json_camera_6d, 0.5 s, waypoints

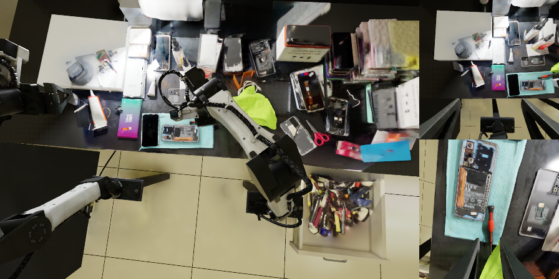R -35 -83 707, -21 17 96, -18 -97 14, 32. L -407 -117 472, 7 -37 93, 100 7 -5, 94. Camera 759, -4 -13 -99
{"right": {"position": [-0.035, -0.083, 0.707], "rotation": [-0.961, 0.143, -0.236, -0.178, -0.975, 0.136], "gripper": 0.032}, "left": {"position": [-0.407, -0.117, 0.472], "rotation": [0.046, -0.927, -0.372, 0.996, 0.071, -0.052], "gripper": 0.094}}

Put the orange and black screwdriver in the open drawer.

{"right": {"position": [-0.027, -0.082, 0.730], "rotation": [-0.959, 0.164, -0.229, -0.200, -0.969, 0.146], "gripper": 0.031}, "left": {"position": [-0.407, -0.117, 0.472], "rotation": [0.047, -0.927, -0.372, 0.996, 0.071, -0.052], "gripper": 0.094}}
